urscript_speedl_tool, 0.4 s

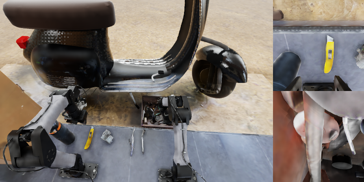R 260 920 437, 37 91 -21, 6 20 98, 14. L -335 685 335, 0 100 -5, 100 -1 -6, 52. Camera 974, 0 76 65, 100 0 0

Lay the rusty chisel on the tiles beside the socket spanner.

speedl(in_tool([-0.009, 0.002, -0.015, -0.01, -0.01, -0.01]), a=5) # right
rq_move(255) # right
speedl(in_tool([0.000, 0.000, 0.000, 0.00, 0.00, 0.00]), a=5) # left
rq_move(111) # left
